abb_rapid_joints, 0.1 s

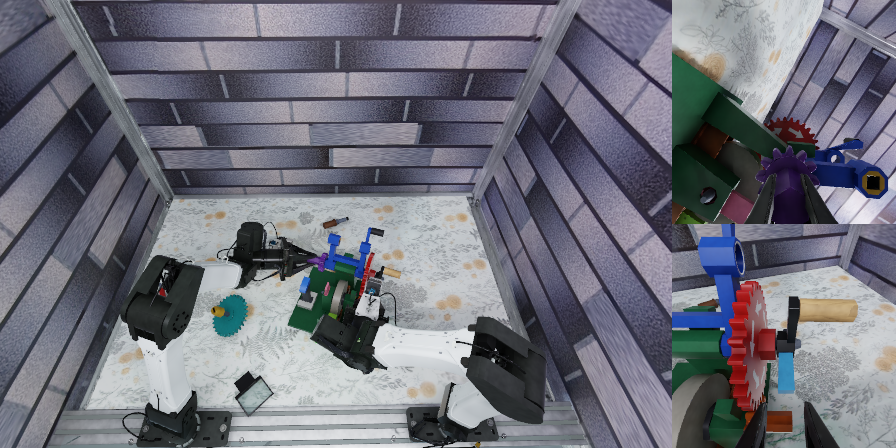R joints 64 86 44 -31 65 71, 253 -133 139, 87 -29 -40, -32 -95 0, 29. L joints -18 114 59 26 58 -91, 390 25 125, 16 -95 -26, 47 -16 87, 20. Camera -115 -36 903, 63 -1 -78, -2 -100 0
T_ROB_R: MoveAbsJ [64.2,85.7,44.2,-30.8,65.3,71.4], vmax, fine, tool0;
T_ROB_R: g_MoveTo 28.8;
T_ROB_L: MoveAbsJ [-18.2,113.8,59.1,26.2,58.2,-91.1], vmax, fine, tool0;
T_ROB_L: g_MoveTo 19.9;

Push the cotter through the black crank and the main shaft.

T_ROB_R: MoveAbsJ [64.1,84.9,44.5,-31.9,65.6,71.6], vmax, fine, tool0;
T_ROB_R: g_MoveTo 29.2;
T_ROB_L: g_MoveTo 0.0;
